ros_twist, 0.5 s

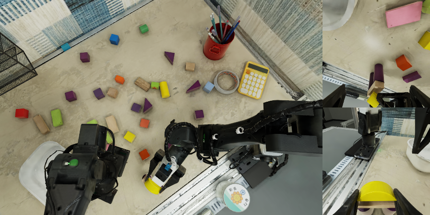R 115 48 95, -29 92 -28, 96 29 -2, 52. L 200 117 120, -18 -12 -98, 61 -79 -1, 91. Camera 151 1 762, 22 -15 -96, -57 -82 0

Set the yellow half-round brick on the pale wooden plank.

right_twist: {linear: {x: -0.001, y: 0.000, z: 0.000}, angular: {x: 0.00, y: 0.00, z: 0.00}}
right_gripper: {position: 0.075}
left_twist: {linear: {x: 0.000, y: 0.000, z: 0.000}, angular: {x: 0.00, y: 0.00, z: 0.00}}
left_gripper: {position: 0.093}
